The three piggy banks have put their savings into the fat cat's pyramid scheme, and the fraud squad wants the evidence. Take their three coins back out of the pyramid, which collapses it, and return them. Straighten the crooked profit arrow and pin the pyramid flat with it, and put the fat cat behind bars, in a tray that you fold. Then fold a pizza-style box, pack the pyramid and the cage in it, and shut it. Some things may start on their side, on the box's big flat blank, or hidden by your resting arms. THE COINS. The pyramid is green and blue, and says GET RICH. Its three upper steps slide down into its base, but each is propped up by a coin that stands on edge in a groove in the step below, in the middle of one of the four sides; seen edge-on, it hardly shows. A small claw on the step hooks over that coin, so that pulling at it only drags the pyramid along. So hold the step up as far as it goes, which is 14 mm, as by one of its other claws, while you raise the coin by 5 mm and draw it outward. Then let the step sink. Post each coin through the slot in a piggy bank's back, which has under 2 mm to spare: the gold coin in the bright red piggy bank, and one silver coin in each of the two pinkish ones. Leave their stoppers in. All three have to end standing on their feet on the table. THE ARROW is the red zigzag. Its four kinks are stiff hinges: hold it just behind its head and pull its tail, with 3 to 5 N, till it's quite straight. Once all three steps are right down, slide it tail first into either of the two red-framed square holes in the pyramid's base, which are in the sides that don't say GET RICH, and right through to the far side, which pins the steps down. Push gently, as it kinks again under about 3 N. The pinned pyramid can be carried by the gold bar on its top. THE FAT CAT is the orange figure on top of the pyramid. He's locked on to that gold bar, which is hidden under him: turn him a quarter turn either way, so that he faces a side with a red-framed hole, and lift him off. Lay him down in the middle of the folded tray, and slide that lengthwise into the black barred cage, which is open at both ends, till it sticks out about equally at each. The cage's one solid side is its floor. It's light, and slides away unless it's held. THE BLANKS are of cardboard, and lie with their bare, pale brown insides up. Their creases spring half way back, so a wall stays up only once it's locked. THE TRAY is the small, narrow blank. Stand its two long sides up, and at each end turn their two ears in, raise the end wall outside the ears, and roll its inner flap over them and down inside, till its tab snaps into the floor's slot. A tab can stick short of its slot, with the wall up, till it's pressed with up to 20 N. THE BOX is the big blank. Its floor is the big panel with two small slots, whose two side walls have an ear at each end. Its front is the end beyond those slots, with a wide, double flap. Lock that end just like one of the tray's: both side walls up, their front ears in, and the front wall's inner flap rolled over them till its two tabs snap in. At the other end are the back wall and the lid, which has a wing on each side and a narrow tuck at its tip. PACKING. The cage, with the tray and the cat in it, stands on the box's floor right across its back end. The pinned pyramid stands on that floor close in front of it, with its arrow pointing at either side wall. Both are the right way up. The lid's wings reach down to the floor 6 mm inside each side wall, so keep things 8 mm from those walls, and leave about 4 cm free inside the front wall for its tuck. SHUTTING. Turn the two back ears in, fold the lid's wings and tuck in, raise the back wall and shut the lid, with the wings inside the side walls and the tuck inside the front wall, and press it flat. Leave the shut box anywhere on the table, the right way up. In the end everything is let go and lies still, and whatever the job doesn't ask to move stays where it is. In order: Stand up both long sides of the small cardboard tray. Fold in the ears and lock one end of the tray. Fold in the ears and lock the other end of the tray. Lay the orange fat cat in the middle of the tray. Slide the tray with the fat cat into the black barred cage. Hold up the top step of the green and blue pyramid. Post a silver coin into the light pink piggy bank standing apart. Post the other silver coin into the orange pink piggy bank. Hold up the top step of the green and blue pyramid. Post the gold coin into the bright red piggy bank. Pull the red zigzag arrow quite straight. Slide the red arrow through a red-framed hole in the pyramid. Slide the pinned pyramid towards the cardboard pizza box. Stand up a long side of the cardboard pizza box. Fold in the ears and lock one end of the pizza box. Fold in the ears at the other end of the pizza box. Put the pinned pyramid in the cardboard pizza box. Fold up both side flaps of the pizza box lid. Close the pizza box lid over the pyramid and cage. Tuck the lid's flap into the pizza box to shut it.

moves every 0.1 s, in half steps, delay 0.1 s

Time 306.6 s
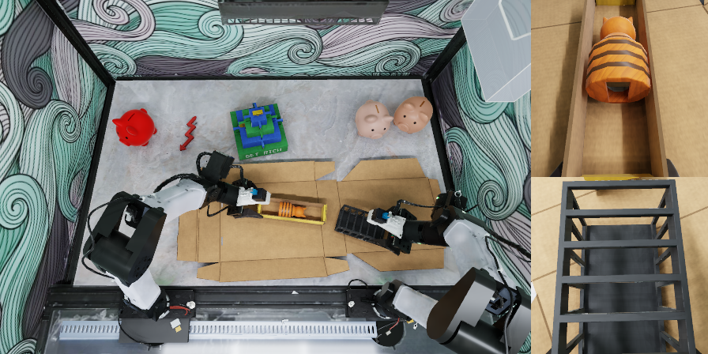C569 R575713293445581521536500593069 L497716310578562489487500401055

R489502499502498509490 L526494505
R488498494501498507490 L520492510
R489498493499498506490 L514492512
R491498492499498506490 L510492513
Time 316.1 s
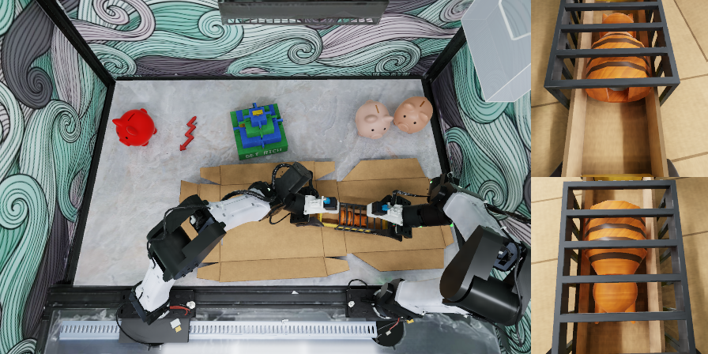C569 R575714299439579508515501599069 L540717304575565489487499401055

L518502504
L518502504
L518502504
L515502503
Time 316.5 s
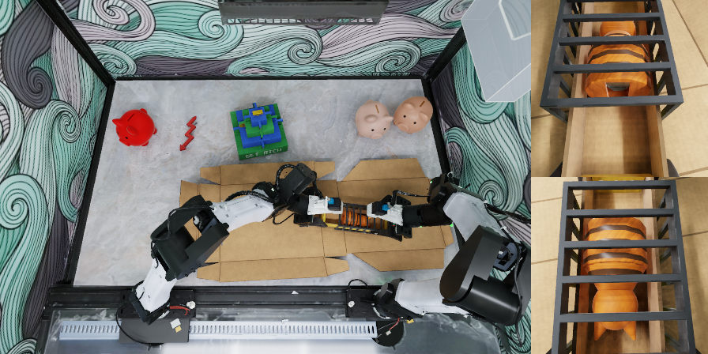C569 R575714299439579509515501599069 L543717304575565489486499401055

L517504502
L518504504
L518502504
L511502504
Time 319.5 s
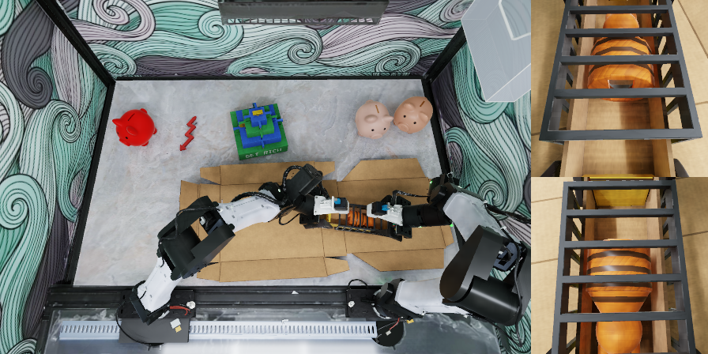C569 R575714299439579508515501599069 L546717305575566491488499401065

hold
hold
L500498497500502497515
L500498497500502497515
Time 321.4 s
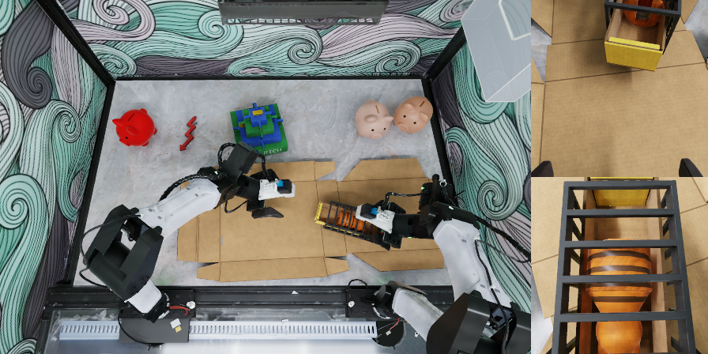C569 R562705293443579522537501593069 L504701313575566494493499400079

R444492546504590502490 L355454486499514498500
R447490552505596504490 L353456477496514498500
R447486556505600504490 L354454472495514496500
R450482559509606505490 L358444474498516494500
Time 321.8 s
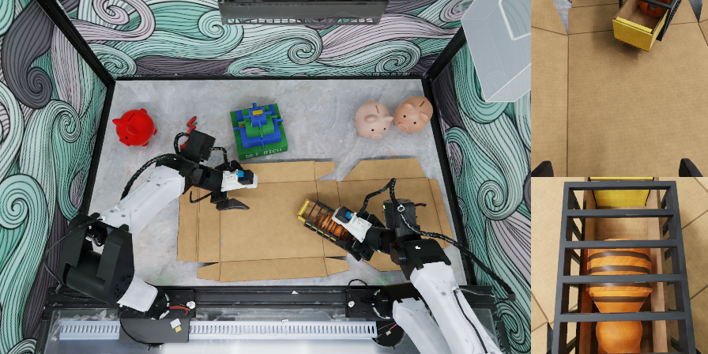C569 R548708289454583532561503579069 L480698317573568495495498400079

R450474567515612506490 L362434476500516490500
R450472569519616508490 L381436471500516490500
R446466570525616509490 L402446465495516491500
R441454574530614512490 L437462458490516490500
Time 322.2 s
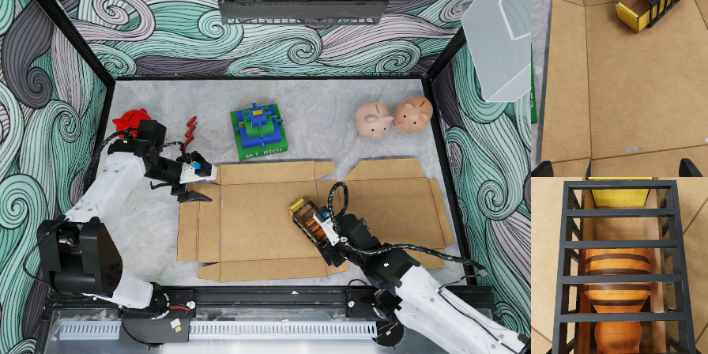C569 R537711288474587541585500552069 L457690321573568499494504400079

R440456567531610514490 L458472459487514490500
R463472559531590514490 L482476461488512491500
R482482552528568513490 L494478467490508490500
R498486547528546513490 L502480470491506492500
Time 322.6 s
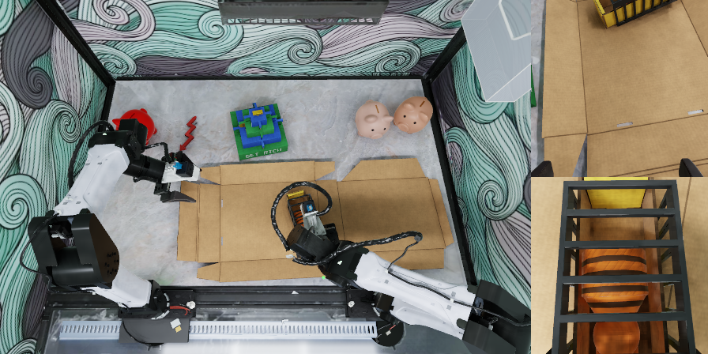C569 R529711291493586551598497518069 L452689319574567494489503401079

R502488542526530510490 L503482475491504492500
R498486537522520508490 L503482478491502492500
R499484534521516507490 L503482478489502493500
R499482534519512505490 L502482480489500493500
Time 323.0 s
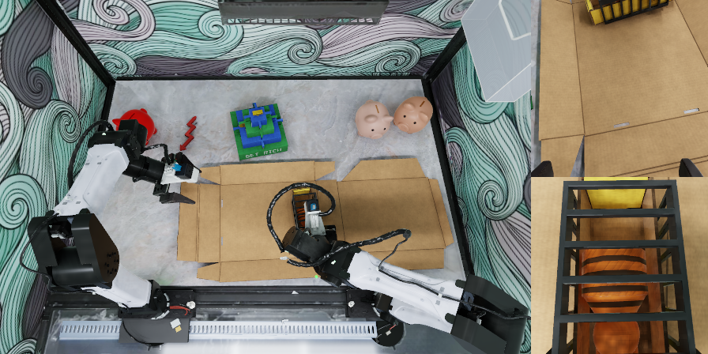C569 R529712292496585553600499509069 L452689318574567493488503401079

R499482534521512504490 L502482480489500493500
R497482532520510502490 L502482480491500492500
R497482532520510502490 L502482480491500492500
R497482532520510502490 L502482480491500492500
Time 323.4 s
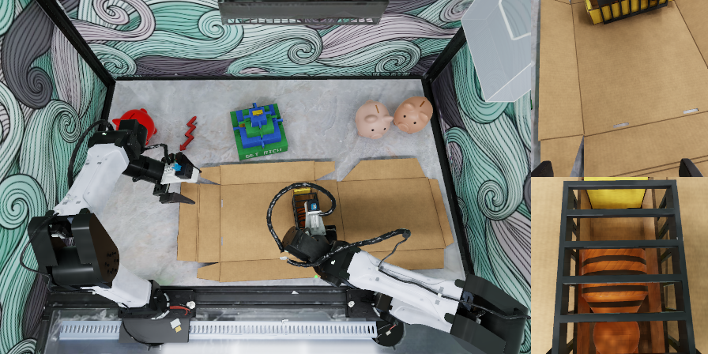C569 R529712292496584553600499508069 L452688318574567493487503401079

R497482532520510502490 L502482480491500492500
R497482532520510502490 L502482480489500493500
R497482532518510504490 L504484482492500493500
R497482532518510504490 L505486486494500495500
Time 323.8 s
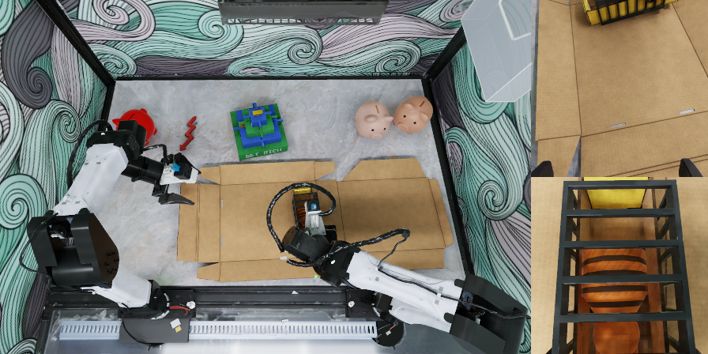C569 R529712293497584554600499508069 L452688317574566492487501401079

R495480529518508504490 L504488489494500495500
R494480528518506504490 L504488489494500495500
R494480528516506505490 L504488489496500495500
R497480528516508505490 L504490489496500495500
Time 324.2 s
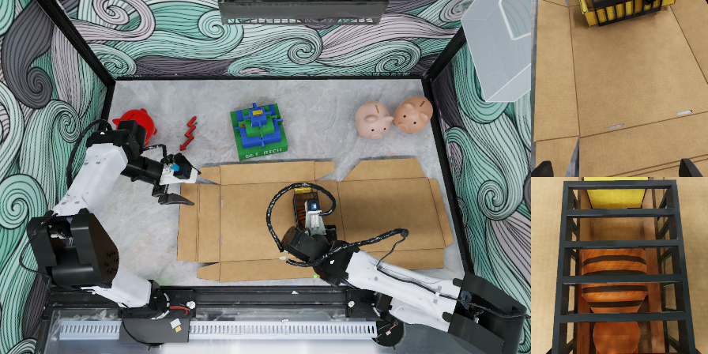C569 R530712293497584554600499507069 L452687317574566491487501401079

R495480526516506505490 L504490489496500495500
R494480528516506505490 L504490489496500495500
R494480528516506505490 L504490489495500496500
R494480528516506505490 L504490489495500496500
R492480526516506505490 L504492492495500496500
R492480526516506505490 L504492492
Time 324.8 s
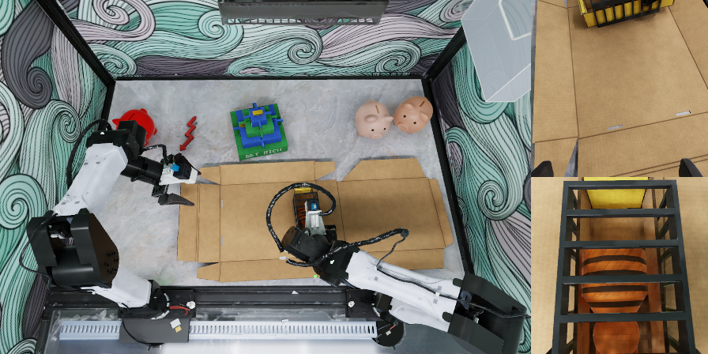C569 R529712293497584555600499507069 L452687316575566490487500401079

R494482525515506503490 L502492493
R494484522514506505490 L504492495
R496484521514506505490 L504492495
R495484519514504505490 L504492495
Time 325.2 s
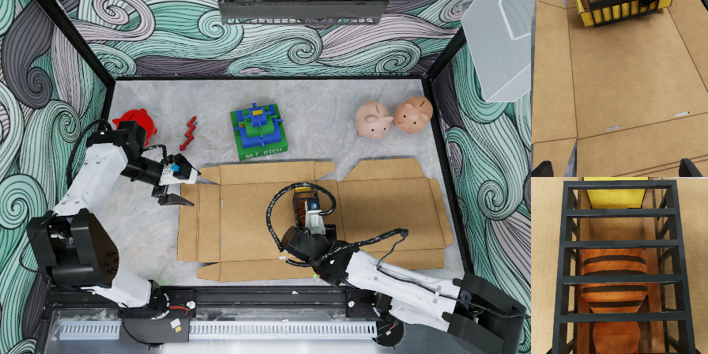C569 R529712294497583556600499507069 L452687316575566490487500401079

R495484519512504503490 L504494495
R495486519512504503490 L504494495
R496486521512504503490 L502494496
R496486521512504503490 L502494496
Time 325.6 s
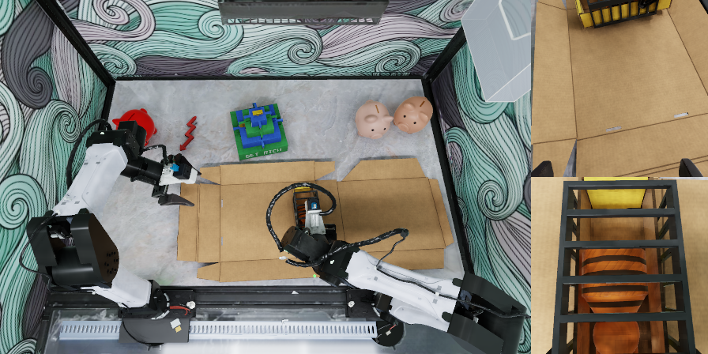C569 R529712294497583556600499507069 L452687316575565490487500401079

R497490522512506503490 L502494496
R497496522512506503490 L502496496
R497496522512506503490 L500496497
R499500521512506503490 L500496497
R497500522511506504490 L502496496
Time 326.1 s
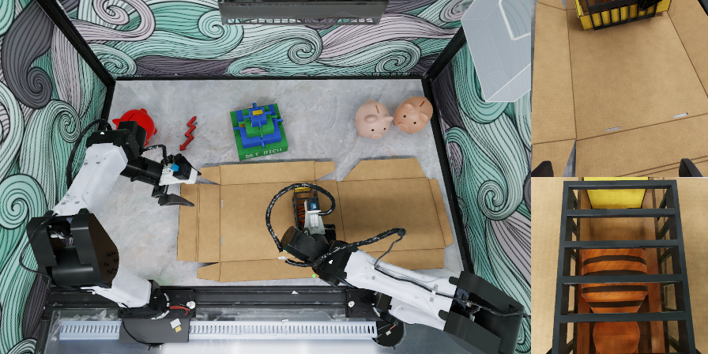C569 R529713294497582556600499507069 L452687316575565490487500401079

R497502522511506504490 L502496496
R499504521510506503490 L500496497
R500504520508506501490 L500496497
R502502516507504502490 L500496497
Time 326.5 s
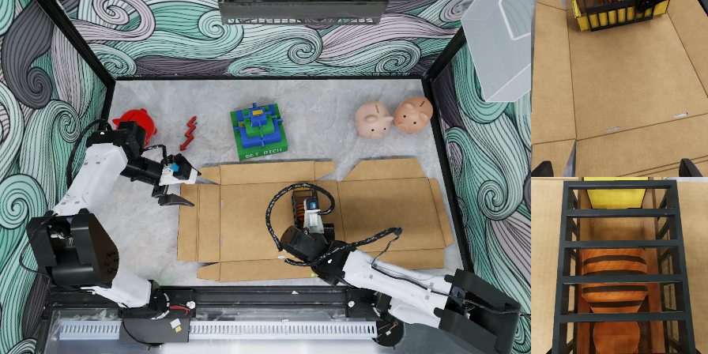C569 R528714296497581558600500506069 L452687316575565490487500401079

R503502513506504501490 L502496496
R505500509506504501490 L503496498
R505500509 L502496499
R505500509 L502496499
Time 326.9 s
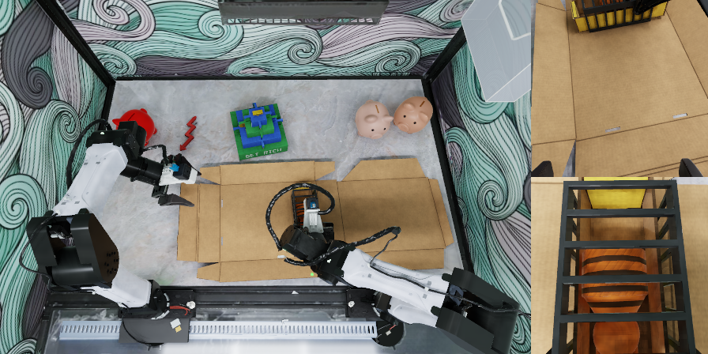C569 R528714296497581559600501505069 L452687316575565490487500401079

R505500509 L502496499
R505500509
R505500509
R505500509
R503498508
R504498505
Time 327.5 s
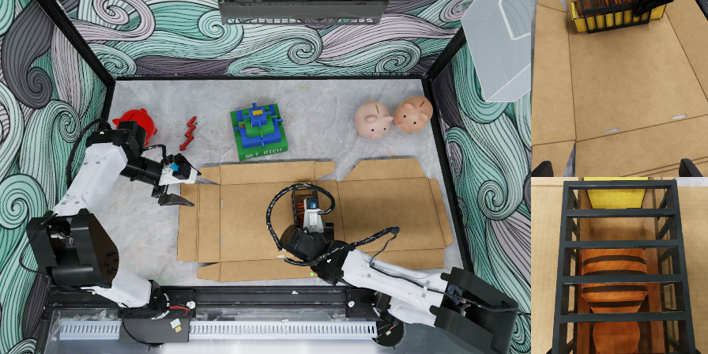C569 R528714297497580560600501505069 L452686316575565489487499401079

R502498503
R502498503
R502498503
R502498503
R502498503
R502498503
R502498503
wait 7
L516486523502494493493
L532472548503490488493
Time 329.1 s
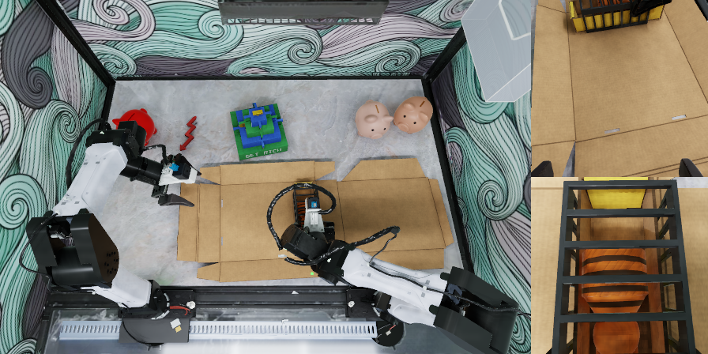C569 R529714297498580560600500504069 L452686316576564490487499401077

R498498501500500500527 L548452584505484484480
R498498501500500500527 L558440607505482484484
R498498501500500500524 L562438619504478482476
R497498500 L563440620500476480484
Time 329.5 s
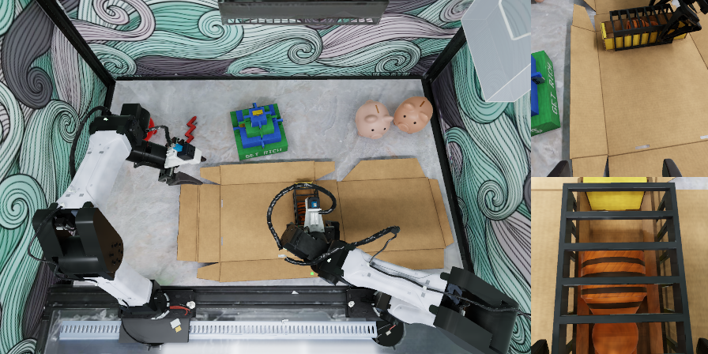C569 R529714297498579561600500503095 L460677331581559498494504400051

R496466498 L559454619495474481483
R494432499500498503500 L559464621494474482492
R493392508505500504500 L557482625493474485500
R493368513508502504500 L558492630496472485500
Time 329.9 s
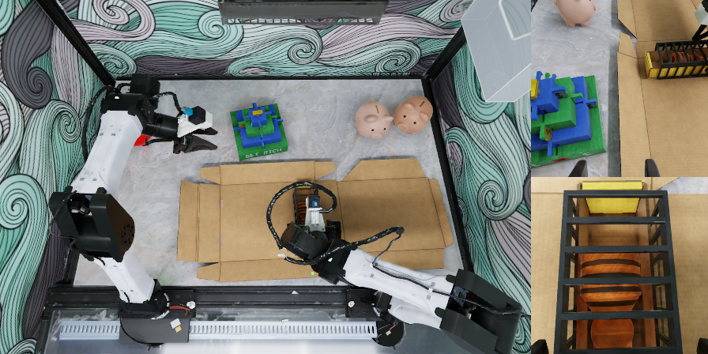C569 R529707298497579562600501503095 L468671349585553506506502400035

R495384542524508494462 L558504633497472487500
R496408569536516487462 L559512634499470486500
R497426596551524483460 L561522614503476488500
R489426615562526485463 L563532593505480491500
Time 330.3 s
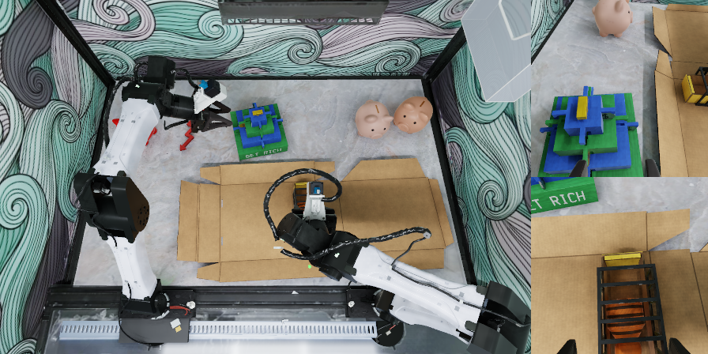C569 R527692307504568573600499496048 L477675366587548514518496402035

R478410631573528489472 L556534565508486497500
R469394639581528493490 L551532552512490499500
R467392627579526497500 L535524541513492500500
R470398612573522499500 L524522534511492501500
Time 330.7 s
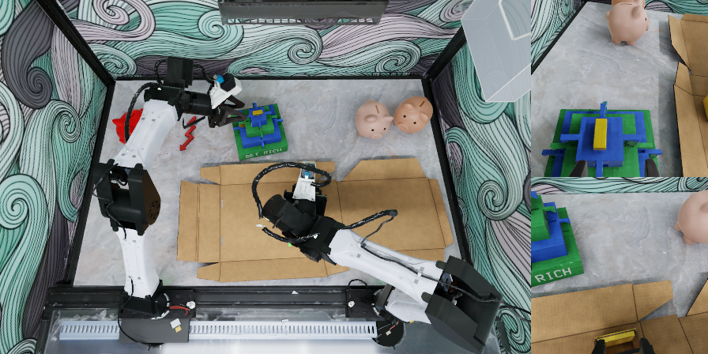C569 R525686324518545588598494483021 L484679371587546516520494402035

R474410584557516501500 L512522529510492503500
R477420561546512504500 L506522524508494504500
R478432537531506507500 L503522520506494505500
R482446522521502507500 L504522518506494505500
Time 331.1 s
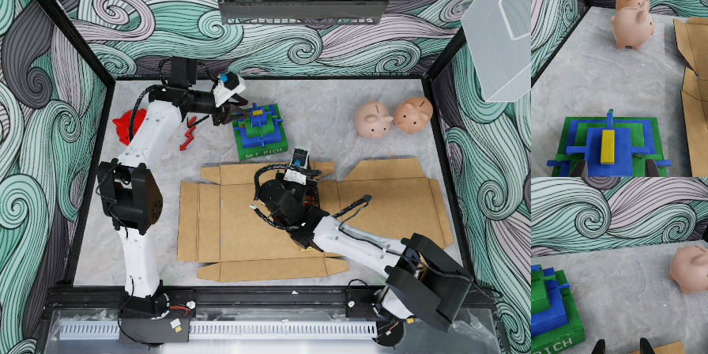C569 R523678336528519594596496472021 L486679372588545517522496402035

R484460512512498506500 L504520518506494505500
R487474510508498504500 L504518518506496505500
R486482508505496504500 L504518515506496505500
R488484507502496503500 L504518515506496505500
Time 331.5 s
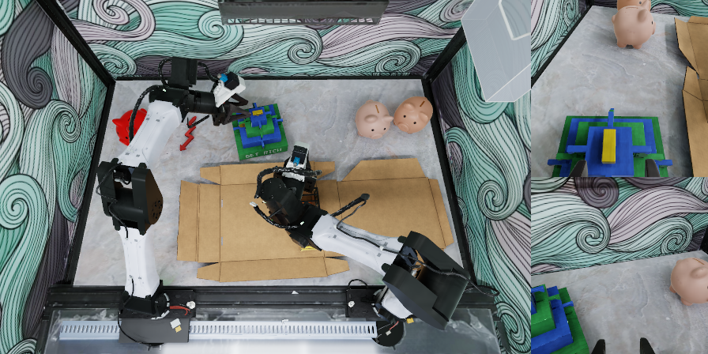C569 R523674337529515595596499471021 L486680373588545518522496403035

R488488507 L502518516506496505500
R488488507 L504516515506496505500
R488488507 L504516515506496505500
R486488505 L504516515506496505500
R486488505 L502516516506496505500
R486488505 L502516516506496505500
R486488505 L503514513507496502500
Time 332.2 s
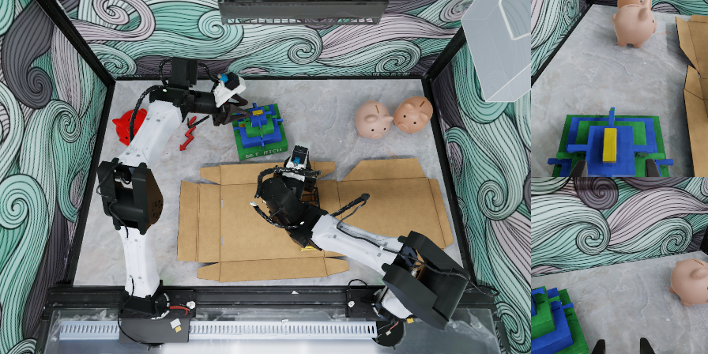C569 R523674337529515595596499471021 L486680373587545518522496403035

R486488505 L503512513507496502500
R486490505 L504510512507498502500
R491494505 L503508510505498504500
R492498503 L503506510507498502500
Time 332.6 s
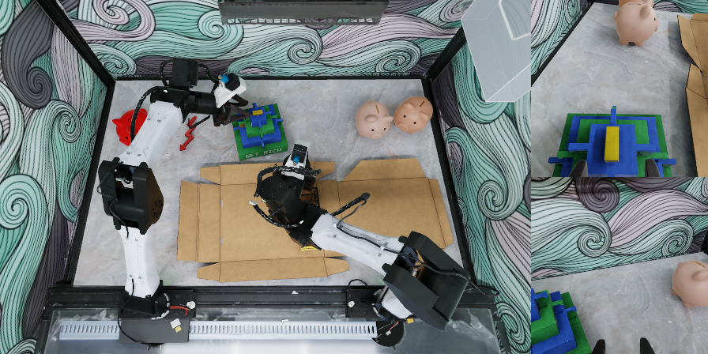C569 R522673338528515595596500471021 L486681373587546519523496403035

R494502502 L503506510507498502500
R492502503 L503506510505498504500
R492502503 L503506510507498502500
R494502502 L503506510507498502500
R492502503 L503506510507498502500
R494502502 L503506510507498502500
R494502502 L503506510507498502500
R494502502 L502508509
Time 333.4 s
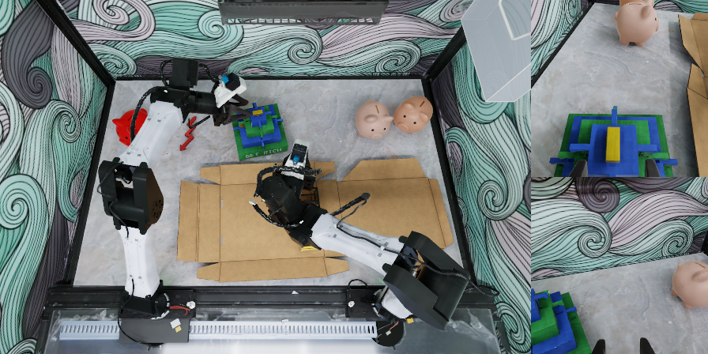C569 R522673338528515595596500471021 L486681374587546520523498403035

R492502503 L502508506
R492502503 L500508503
R494500502 L498506501
R494500502 L500506500
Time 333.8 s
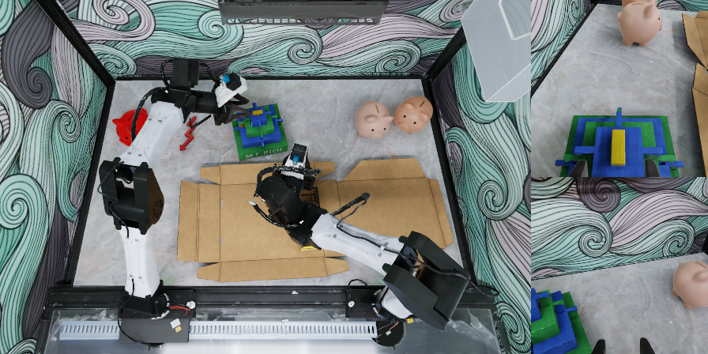C569 R522673338528515595596500472021 L487681375587546521523500403035

R494500502 L500506500
R514506499503506498500 L507512502
R532512495504514495500 L512516503
R562508495509530493500 L523524507
R586506494514544489500 L533532510500502500500
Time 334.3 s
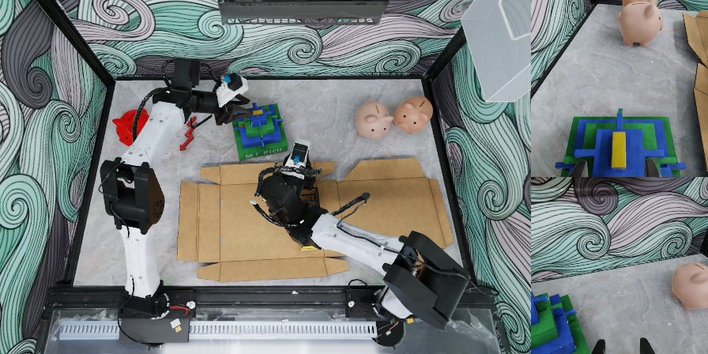C569 R524672338532513594595500468021 L488682375587546521523500403035

R589500494515548491500 L533538510497502500500
R582492492518546494500 L530538509
R563490489515534496500 L519520511
R550494489510526497500 L513504513
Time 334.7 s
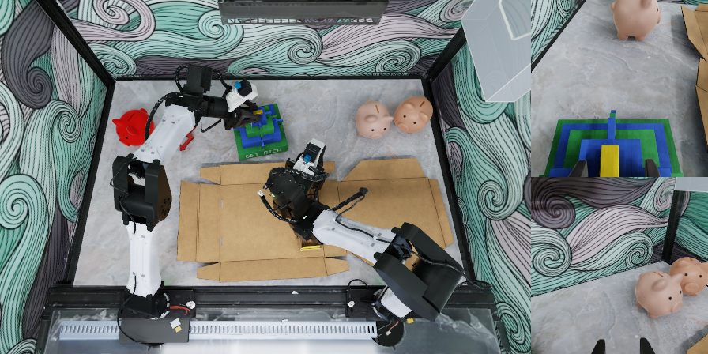C569 R536672339552504585585499448021 L493689375587546518521498402035

R530500489506516498500 L506500511
R518502491504510499500 L503500508
R509508493 L502500506
R508510494 L499500506
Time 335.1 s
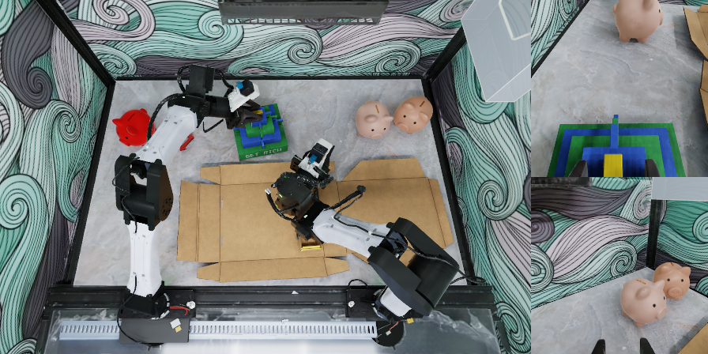C569 R539670338557501582582502443021 L494689376587546519521499402035

R506512495 L501500504
R506512495 L501500504
R506514495 L501500504
R505514496496500495500 L501500504
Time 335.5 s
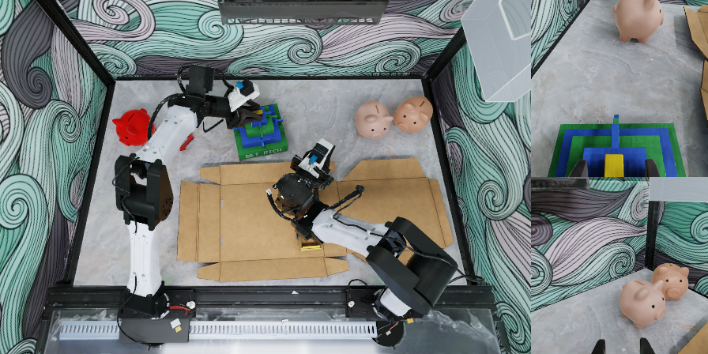C569 R539670338558500582582503442021 L494689376587546519522499402035

R505516496496500495500 L501500504
R505516496496500495500 L501500504
R505516496 L501500504
R505516496496500495500
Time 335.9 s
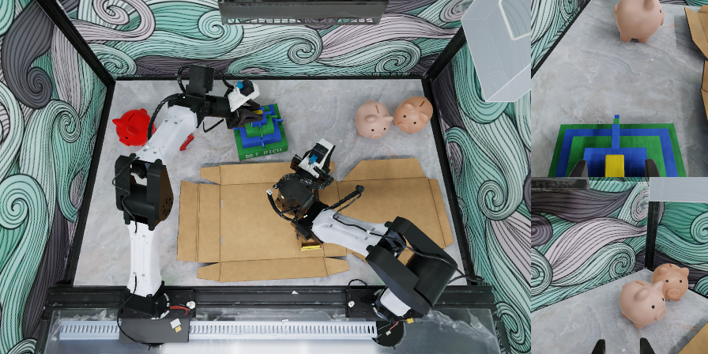C569 R539669338558500582582503442021 L494689376587546519522499402035

R506516495
R506516495
R506516495
R505516496
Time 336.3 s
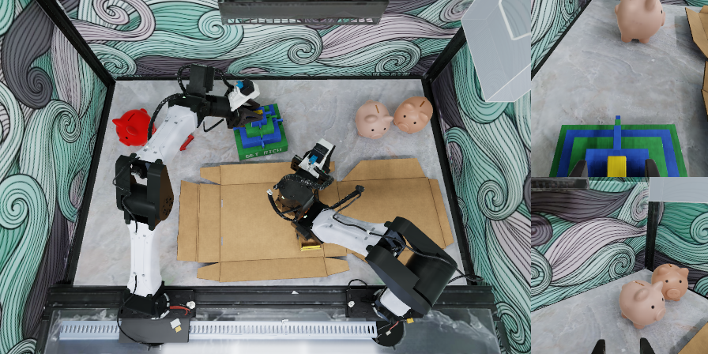C569 R539669338558500582582502442021 L494689376587546519522499402035

R505516496
R503514498
R503510498
R503510498
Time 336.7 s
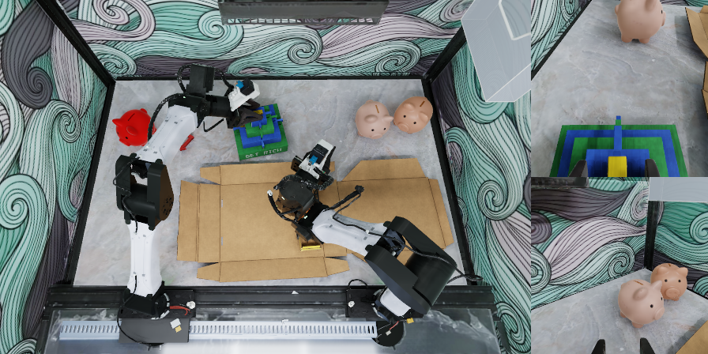C569 R539670338558500582582502442021 L494689376587546519522499402035

R503510498
R503510498
R503510498
R503510498
R502508499
R500504500
hold
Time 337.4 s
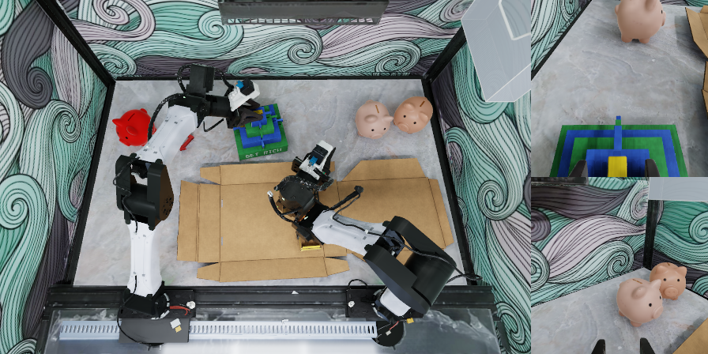C569 R540671338558500582582500442021 L494689376587546519522499402035

hold
hold
L500500500500500500465
L500500500500502500465
L499500498498500501485
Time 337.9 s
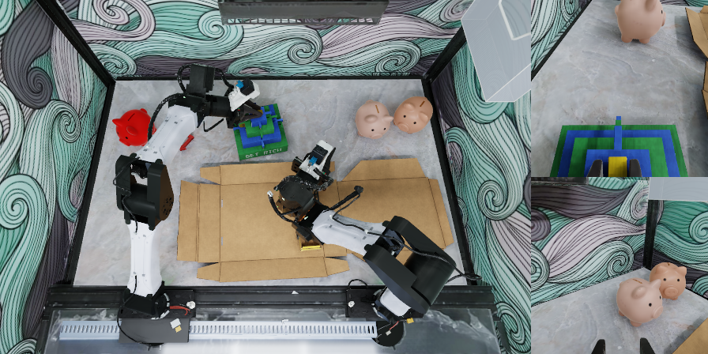C569 R540671338558500582582500442021 L494689376587546519522499402012

L497500500498500501489
L497500500498500501489
L497500500498500501489
L508490501500498500490
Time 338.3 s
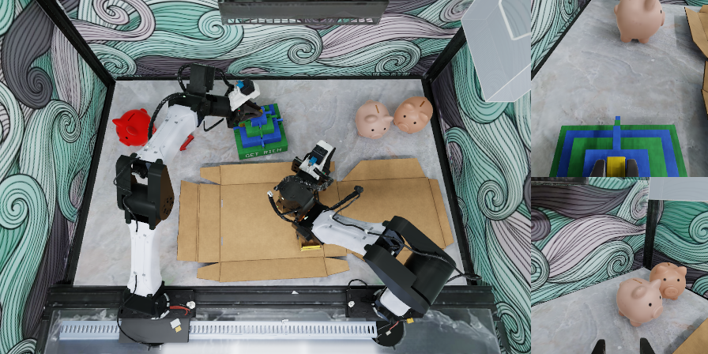C569 R540671338558500582582500442021 L494689376587546519521499402012

L520480502502496499490
L539472505502490499490
L559462510502486499490
R485506504494484502500 L573456512500484497490
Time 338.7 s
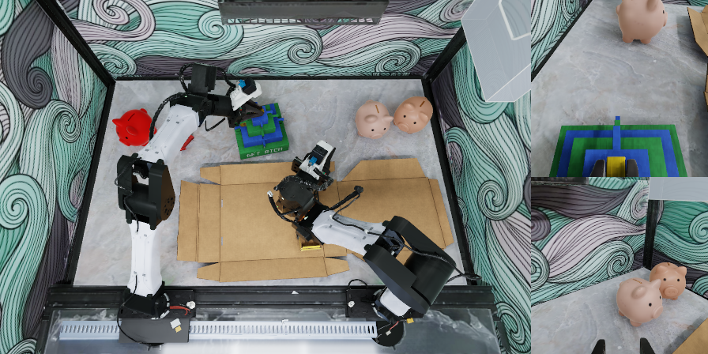C569 R540671338558500582582500442021 L497689377586547521524499403012

R472510507489468506500 L580452511499484496490
R454528513478446507500 L564442504496488495490
R443542514470428511500 L544434498494492495490
R429560517465418510500 L522426496494496495490
